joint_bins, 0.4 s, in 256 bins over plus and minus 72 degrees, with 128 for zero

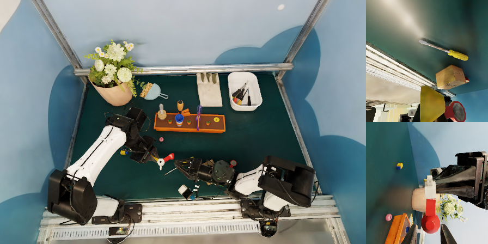R joints 64 94 16 74 -5 -88, 163 50 148, 37 92 -9, 6 7 100, 28. L joints -20 83 65 -73 32 -79, 187 142 154, -20 -48 -86, 86 -50 8, 11. Camera -88 44 935, 49 -2 -87, -3 -100 1

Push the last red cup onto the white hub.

126 88 135 64 133 170 80 128 128 128 128 128 128 0
